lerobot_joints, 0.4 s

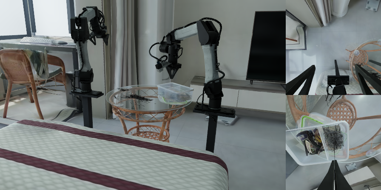R joints 59 102 86 -73 0 -80, 169 -118 127, 1 1 -100, 65 76 1, 1. L joints 13 77 97 -84 6 11, 273 446 300, 44 -1 -90, 1 -100 1, 94. Camera -1223 -476 447, 89 35 -29, 37 -93 1
{"right_j1.pos": 58.9, "right_j2.pos": 101.6, "right_j3.pos": 85.7, "right_j4.pos": -73.2, "right_j5.pos": -0.2, "right_j6.pos": -80.3, "right_grip.pos": 1, "left_j1.pos": 13.2, "left_j2.pos": 77.2, "left_j3.pos": 97.0, "left_j4.pos": -84.3, "left_j5.pos": 6.2, "left_j6.pos": 11.0, "left_grip.pos": 100}

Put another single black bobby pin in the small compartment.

{"right_j1.pos": 58.4, "right_j2.pos": 104.9, "right_j3.pos": 86.2, "right_j4.pos": -71.6, "right_j5.pos": 0.5, "right_j6.pos": -87.2, "right_grip.pos": 0, "left_j1.pos": 13.2, "left_j2.pos": 77.2, "left_j3.pos": 97.0, "left_j4.pos": -84.3, "left_j5.pos": 6.2, "left_j6.pos": 11.0, "left_grip.pos": 100}
